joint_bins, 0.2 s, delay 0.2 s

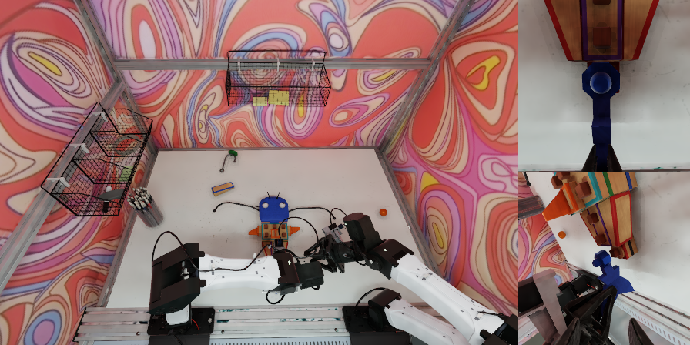R joints 28 52 31 -31 -41 66, 151 -99 136, 9 80 -60, -36 -53 -77, 39. L joints -80 99 68 -57 -17 -78, 104 5 74, 29 1 -96, -1 -100 -2, 8. Camera -116 69 891, 63 -1 -78, -1 -100 0

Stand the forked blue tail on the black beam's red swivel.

128 128 128 128 128 128 109 128 128 128 128 128 128 0
